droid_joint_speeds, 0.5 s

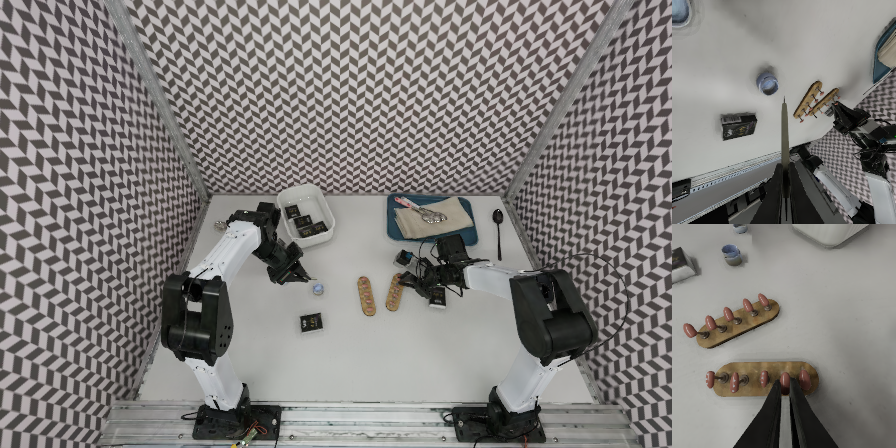R joints 13 104 54 -11 -36 -48, 359 -124 38, 24 66 -71, 93 -36 -1, 10. L joints -9 103 84 -70 37 -39, 314 155 137, -9 -60 -79, 52 -71 48, 8. Camera -105 64 884, 63 1 -78, 1 -100 -1

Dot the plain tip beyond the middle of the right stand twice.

[0.00, 0.01, 0.00, 0.00, 0.00, 0.00, 0.93, 0.00, 0.00, 0.00, 0.00, 0.00, 0.00, 1.00]
